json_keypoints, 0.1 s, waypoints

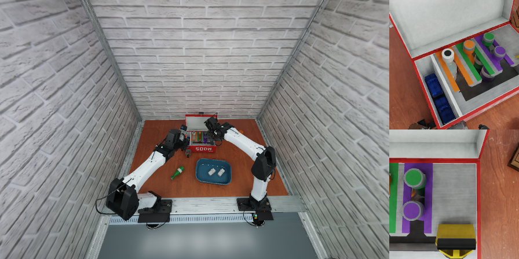R 396 -78 182, 50 -3 -87, -5 -100 0, 52. L 354 117 220, 73 -38 -58, -46 -89 0, 34. Camera -124 69 906, 63 -1 -77, -2 -100 0
{"right": {"points": [336.4, -75.2, 286.4, 397.9, -42.5, 182.3, 394.3, -114.1, 182.4]}, "left": {"points": [266.8, 162.3, 289.5, 341.3, 93.1, 220.2, 366.5, 141.2, 220.5]}}

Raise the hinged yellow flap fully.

{"right": {"points": [347.7, -75.9, 273.0, 408.5, -42.0, 168.6, 405.1, -114.7, 168.5]}, "left": {"points": [266.5, 161.5, 289.3, 341.3, 92.5, 220.0, 366.6, 141.7, 220.3]}}
